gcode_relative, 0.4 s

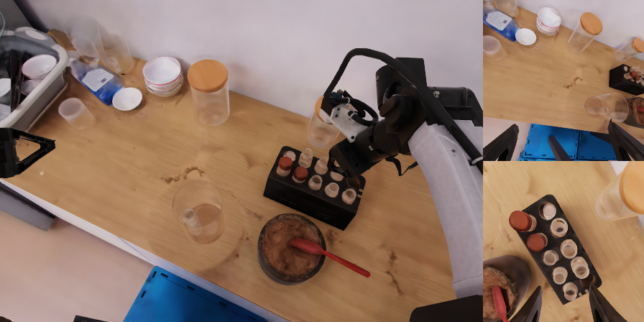R 423 -135 181, 21 24 -95, 71 -70 -2, 47. L 278 385 310, 65 -27 -71, -5 -95 31, 92. Camera 102 9 703, 47 9 -88, 19 -98 0

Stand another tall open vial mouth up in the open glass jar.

T1 G91 G1 X7.9 Y-1.4 Z-25.6 A-0.1 B0.0 C-0.7 S47.8
